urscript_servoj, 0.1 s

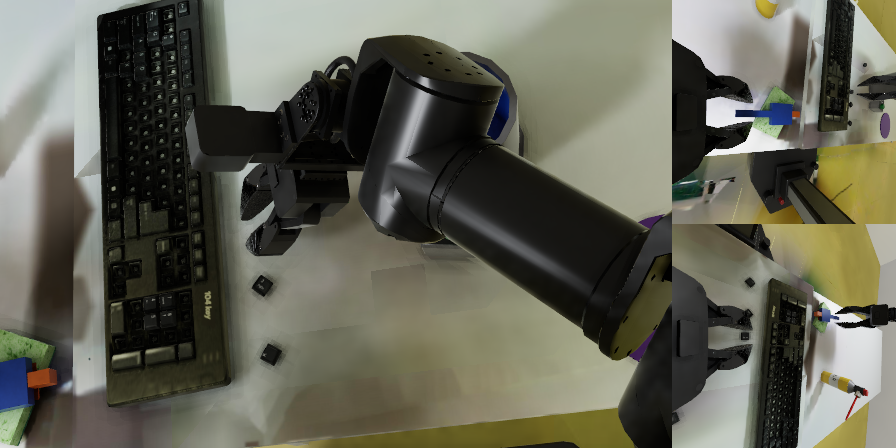R joints -36 -25 60 -78 0 18 55, 401 28 37, -7 64 -77, 99 12 0, 27. L joints -9 70 -51 -64 18 -30 -49, 272 409 13, 5 -57 -82, -100 -10 0, 36. Camera 117 -222 849, 31 18 -93, -9 -97 -22
servoj([-0.6223, -0.4326, 1.0472, -1.3604, -0.0066, 0.3082, 0.9623]) # right
rq_move(181) # right
servoj([-0.1658, 1.2295, -0.8895, -1.1209, 0.3150, -0.5267, -0.8588]) # left
rq_move(156) # left

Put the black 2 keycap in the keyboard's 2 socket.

servoj([-0.6143, -0.4155, 1.0553, -1.2962, 0.0010, 0.2537, 0.9456]) # right
rq_move(184) # right
rq_move(157) # left
